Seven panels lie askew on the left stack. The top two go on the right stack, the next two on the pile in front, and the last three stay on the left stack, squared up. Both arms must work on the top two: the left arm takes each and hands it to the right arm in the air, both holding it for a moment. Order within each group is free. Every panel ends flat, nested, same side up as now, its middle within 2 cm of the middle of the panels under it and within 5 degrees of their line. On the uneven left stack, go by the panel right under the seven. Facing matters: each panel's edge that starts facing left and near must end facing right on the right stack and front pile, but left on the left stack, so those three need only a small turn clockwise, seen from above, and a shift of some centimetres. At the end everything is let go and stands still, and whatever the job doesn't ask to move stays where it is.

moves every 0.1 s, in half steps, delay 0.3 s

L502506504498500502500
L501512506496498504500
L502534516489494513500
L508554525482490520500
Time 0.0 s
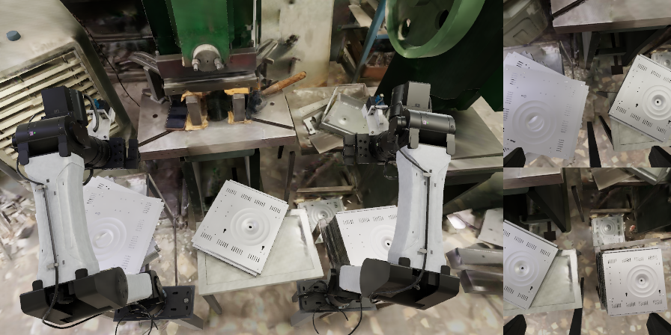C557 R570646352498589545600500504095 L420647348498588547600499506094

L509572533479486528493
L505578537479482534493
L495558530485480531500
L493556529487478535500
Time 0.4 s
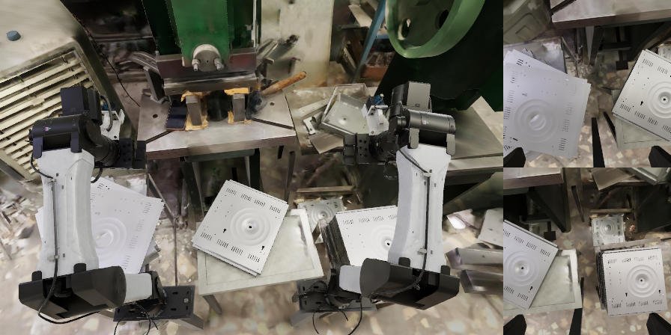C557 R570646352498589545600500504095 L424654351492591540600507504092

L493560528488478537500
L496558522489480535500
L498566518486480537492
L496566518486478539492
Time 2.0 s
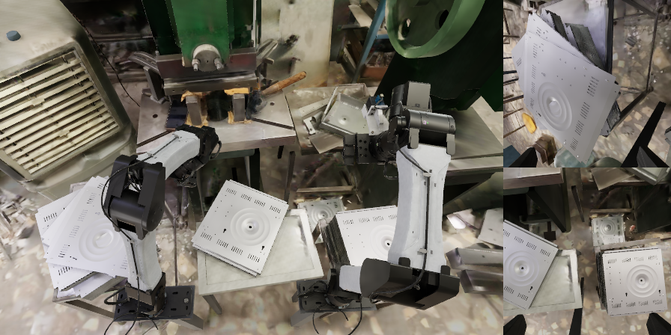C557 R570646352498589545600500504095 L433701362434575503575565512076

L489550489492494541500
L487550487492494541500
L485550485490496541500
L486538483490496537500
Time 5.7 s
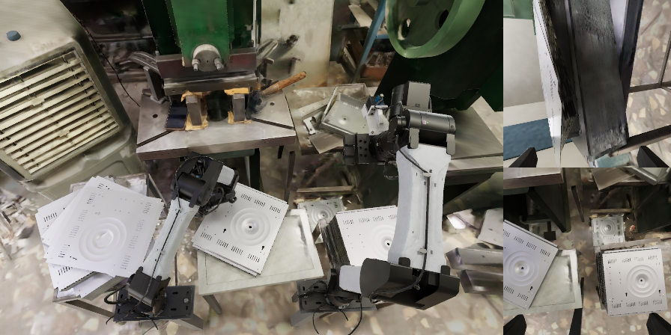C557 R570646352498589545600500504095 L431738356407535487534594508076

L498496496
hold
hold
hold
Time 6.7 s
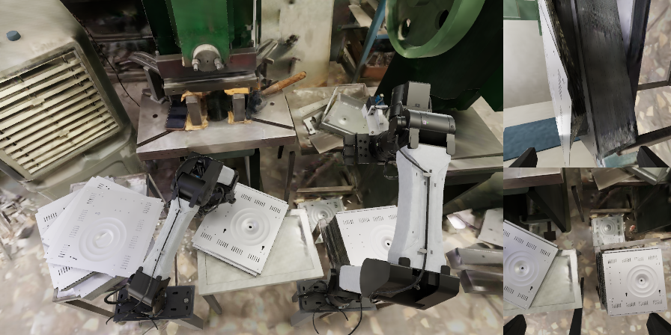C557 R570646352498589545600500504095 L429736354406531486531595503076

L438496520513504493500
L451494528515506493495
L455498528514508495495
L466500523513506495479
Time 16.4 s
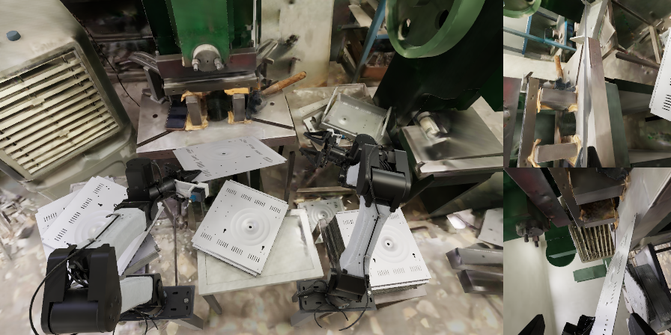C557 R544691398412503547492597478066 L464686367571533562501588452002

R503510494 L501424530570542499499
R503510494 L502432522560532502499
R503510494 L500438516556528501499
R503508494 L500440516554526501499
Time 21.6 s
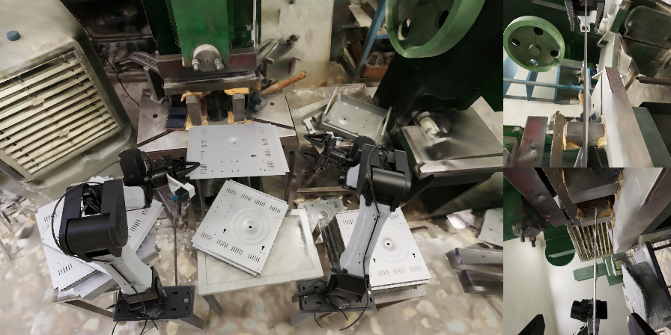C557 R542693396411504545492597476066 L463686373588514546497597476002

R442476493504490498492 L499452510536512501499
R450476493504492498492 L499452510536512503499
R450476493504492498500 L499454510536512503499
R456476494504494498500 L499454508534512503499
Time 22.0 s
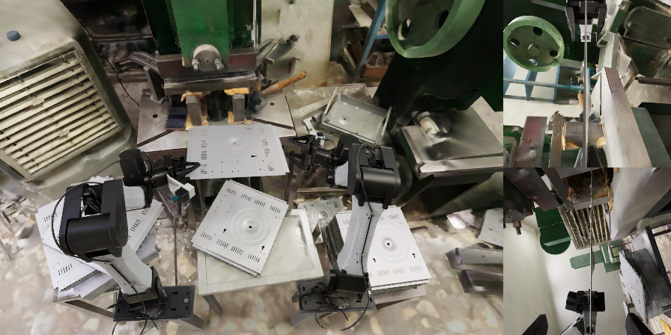C557 R530694394407505536495597474058 L463686373588514546497597475002

R464474495506494499485 L499454510534512503499
R470474497506496499485 L499454510534512503499
R470474495506496499492 L499452510536512501499
R470474495506496499500 L499452510536512501499
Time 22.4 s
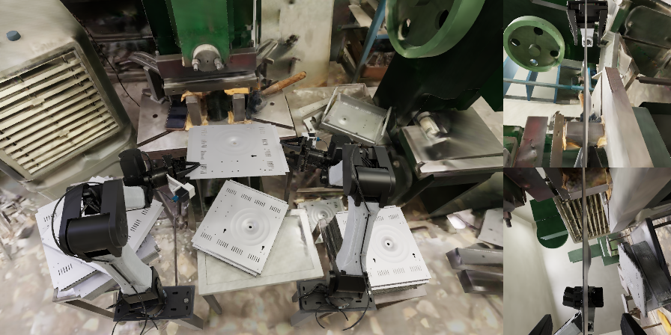C557 R524694392405505532496596473047 L463686372588514546497597475002

R472474495506496499500 L499452510536512501499
R474474498506496499495 L499454508534512503499
R474474496506496499495 L499456508534512503499
R476474498508498499500 L499456508534512503499
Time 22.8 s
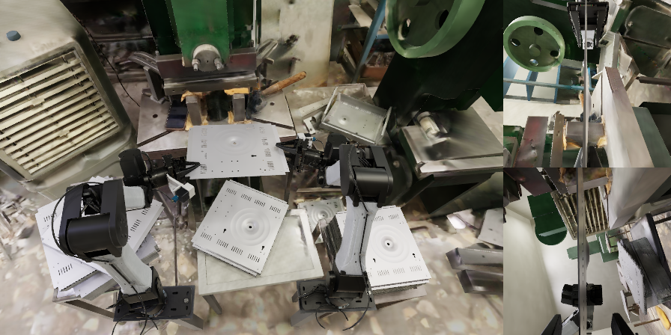C557 R521694391405505530497596473040 L462686373588514546497597476002

R480472500508498499500 L499454508534512503499
R486472501508500499500 L499454508534512503499
R488472503508500499465 L499454510534512501499
R490472503508500499465 L499452510536512501499
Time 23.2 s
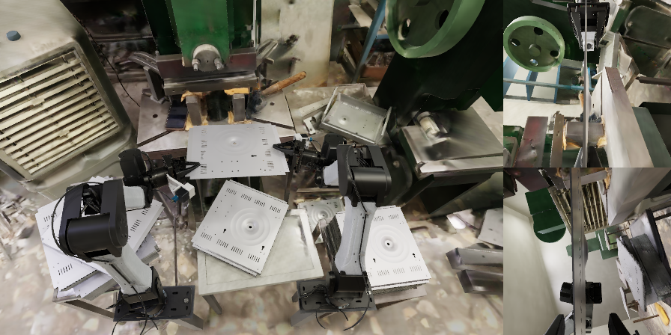C557 R519694390404505527497596473035 L463686373588514546497597476002

R490472503508500499486 L499452510536512501499
R490474503508500499500 L499452510536512503499
R490474503508500499500 L499452510536512503499
R490474503508500499500 L499452510536512503499
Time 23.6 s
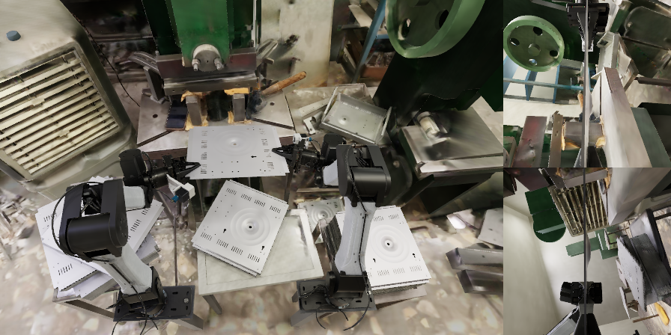C557 R519694390404505527497596473002 L463686372588514546498597475002

R490474503508500499499 L499450510538512504499
R490474503508500499499 L499450510538512504499
R490474503508500499499 L499450510538512504499
R490478501506500501499 L499452510538512504499
R492482501 L501454510536512503499
R494488501 L501458510534510503499
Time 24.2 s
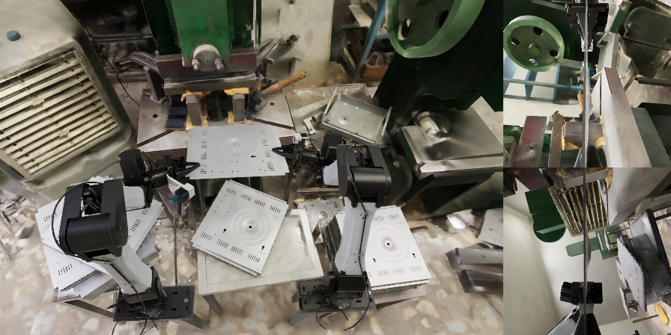C557 R519693390404505528498596474002 L462686372588514546498597475002

R496492500 L501460508532510503499
R494492499 L501460508532510503499
R494492499 L501462508532510503499
R494494499 L501462508532510503499
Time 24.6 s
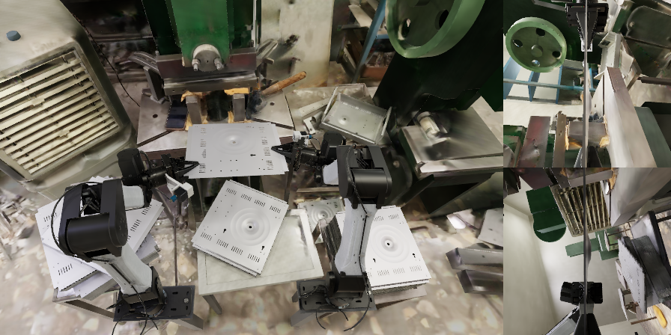C557 R518692391404505528498597475002 L462685373588513546498597477002

R494494499 L501462508532510503499
R496494500 L501462508532510503499
R494494499 L501462508532510503499
R494494499 L501462508530510503499
R494496499 L502462504528508503499
R494500497 L502464502528508505499
R494502497 L502466502526508504499
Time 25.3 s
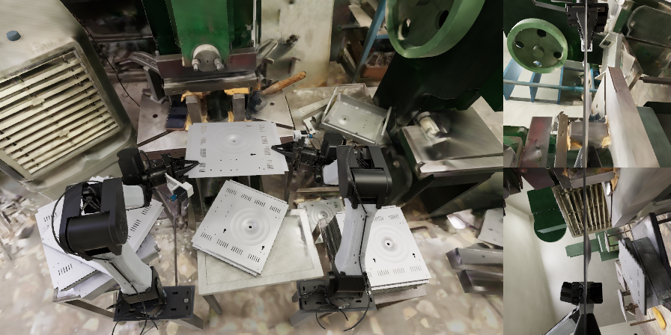C557 R518691391404505529498597477002 L462685373588512546498598478002

R496502498 L502466502526508502499
R494502497 L504466502526508502499
R494502497 L504466500526508502499
R496502498 L504468500526508504499
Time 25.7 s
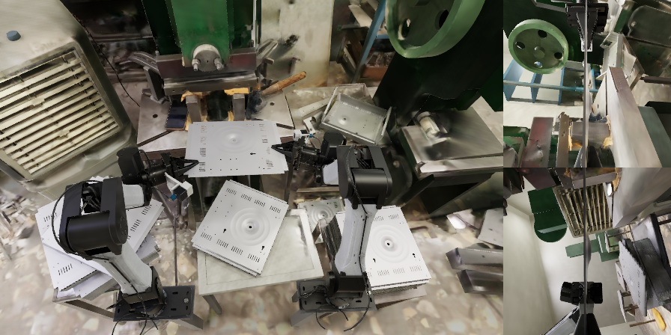C557 R518691391404504529498597477002 L462685374588512545498598479002

R494502497 L502468502526508504499
R494502497 L502468502526508502499
R496502498 L502468502526508502499
R494502497 L502468500526508502499
R494502497 L504468500526508502499
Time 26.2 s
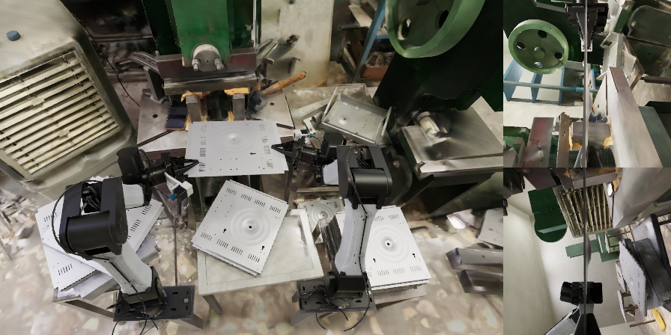C557 R518691391404504529498597478002 L462684374588512545497598479002

R494502497 L504468500526508504499
R494502497 L504468500526508504499
R496504498 L502468500526508502499
R496504498 L502468500526508502499
R496504498 L502468500526508502499
R498486502504500500499 L500486500514502501540
R499470508514500499499 L498506502502498500540
R501458508520500500499 L496520502492494499529
R507444509526500500499 L492536503482488500500
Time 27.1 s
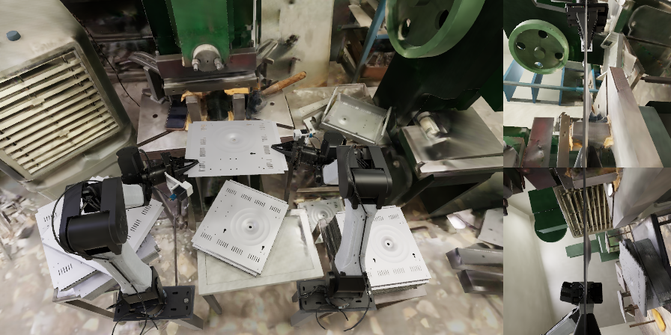C557 R518691391404504529498597477002 L462684374589511545497598480008

R522440504528502501499 L477536506482484500500
R534436499528502501499 L465534511482482500500
R560442486528510499499 L444532515484474500500
R579454469524516496499 L432530518486468501500
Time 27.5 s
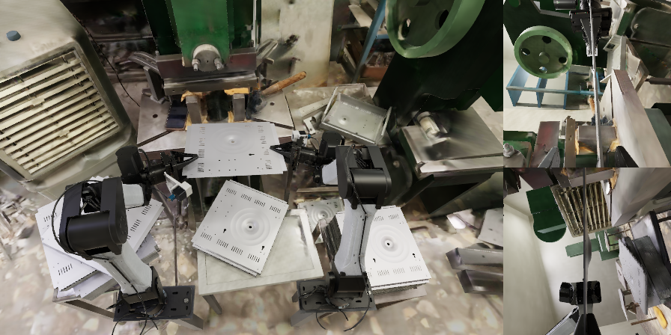C557 R517691391404505528498597476002 L462683373590510543498598482043

R569464472522514496499 L446528515490472501500
R567470470523518494499 L458532514486470503500
R567476466523522492499 L467536513484466504500
R570480460521526492499 L465538513480462504500
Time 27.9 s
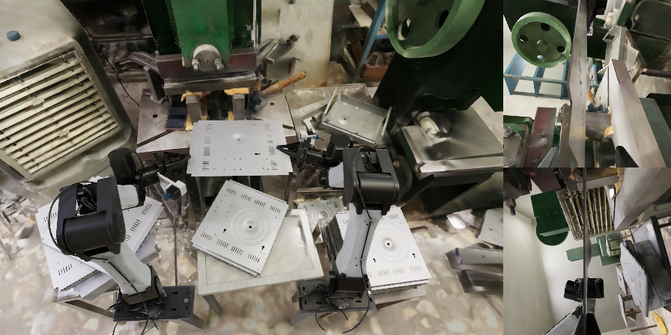C557 R526688387407505536497598479002 L454684375585511551500598479043

R582478465523532490499 L465536513480456504506
R589478472525536488499 L465530513481454506506
R591478470525536486499 L467530513481452506500
R591478470525536486499 L468530515481452506500
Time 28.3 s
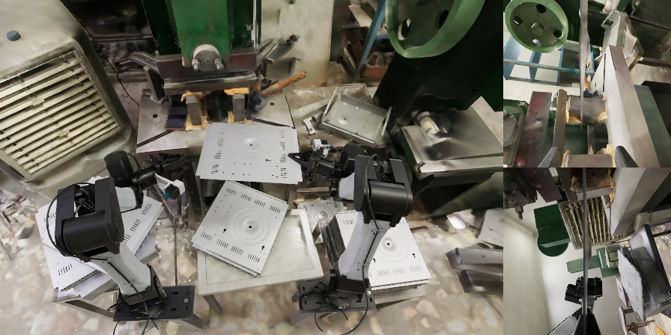C557 R533689381410507543497598478002 L451686376581514557501597475044

R593478473525534486499 L468530515481450506500
R595480473523534486499 L471532513481450506500
R570478482523524486499 L473526510486458505500
R570476482521522486499 L469528511486458505507
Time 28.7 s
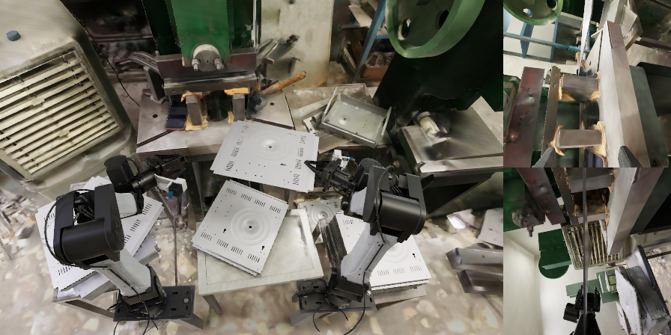C557 R546690375420509560497598480002 L448689377570520569503595469048

R574478479522524484499 L469528511486458505507
R585484470519526486499 L471530509486454505500
R573486475517522488499 L473526506487460505500
R569490476515520485499 L471528505487458505500
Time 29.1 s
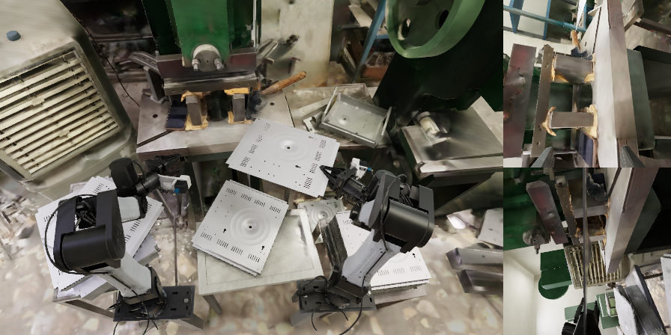C557 R558691371432511573498599484002 L446691379557527578507593463054

R567490472516520483499 L469526507487456505500
R577496467514522483499 L471530505487454507500
R567494472513518485499 L472526503489458505500
R563500472511516485499 L468528503489456505506
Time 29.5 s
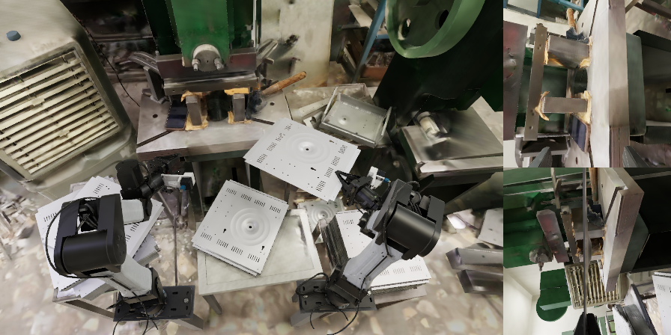C557 R570693367444512582498599485002 L445694380546532583510591459055

R561508468509516485499 L466528501487454505506
R570518462505520486499 L470528501487452507500
R557516467505516488499 L470524497489458505500
R553522467503514490499 L466526497489456505500
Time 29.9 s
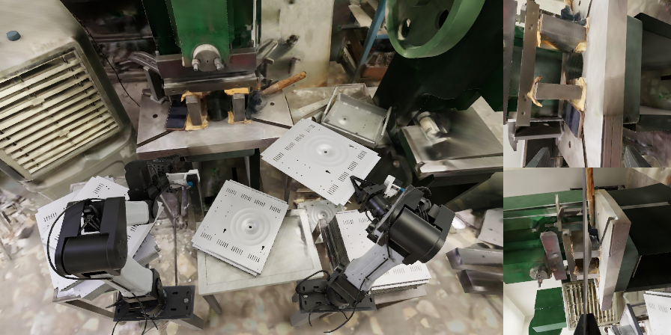C557 R582694364457513589501599486002 L445696382534537586514589457060

R554530463501514488499 L464528495489452507500
R564536458501518488499 L467530493489450507500
R552528465501514490499 L467526493491456507500
R548528464501512488499 L461526492491454507506
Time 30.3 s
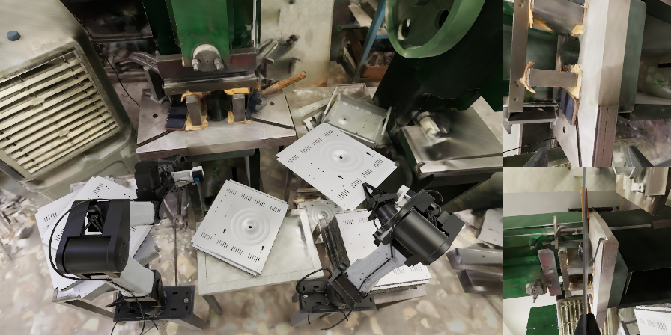C557 R591698360468516593503599485002 L444698382524541588517588455060

R550530462501512488499 L461526490491452507506
R558538455501516486499 L467528491489450507500
R550530464503512488499 L465524493491456507500
R548528462503510486499 L462522494493454507500
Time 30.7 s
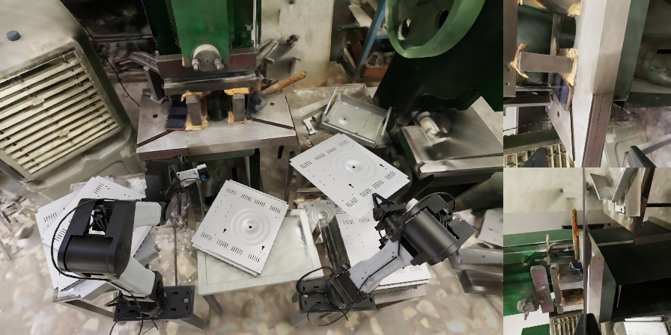C557 R599704354479520596504598480002 L444701382510545589521586454064

R548526458503510486499 L460522494493452507500
R555534449503512486499 L465524493493450509500
R542526458503508488499 L465520493495456508500
R534528457505506490499 L463518488497456510507
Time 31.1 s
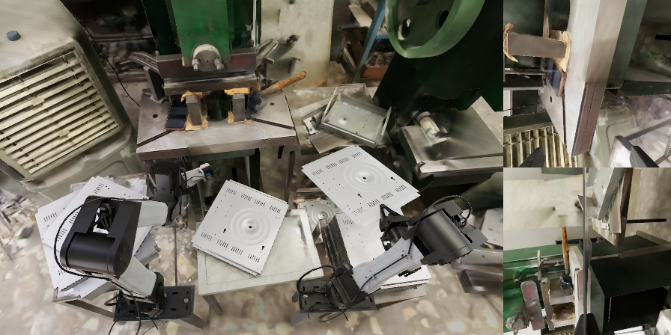C557 R608712347491525596504597475002 L444704381496550587526584453065

R531530451507506491499 L461518486497454510507
R536538441509510491499 L465520487497450510500
R527524452511506493499 L465516487499456510500
R518518454515504491499 L463516483499454510500
